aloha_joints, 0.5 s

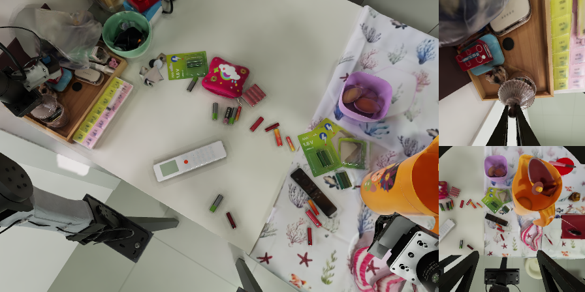R joints -13 77 98 -84 -7 -12, 276 -275 303, 45 1 -89, 1 -100 -1, 92. L joints 60 99 77 -57 1 75, 179 538 111, 11 16 -98, -25 -95 -19, 13. Camera 155 -8 758, 22 13 -97, 49 -87 0
[1.048, 1.721, 1.340, -0.994, 0.018, 1.312, 0.14, -0.234, 1.351, 1.706, -1.465, -0.117, -0.212, 1.00]

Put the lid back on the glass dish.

[1.050, 1.744, 1.277, -0.948, 0.024, 1.319, 0.00, -0.234, 1.351, 1.706, -1.465, -0.117, -0.212, 1.00]
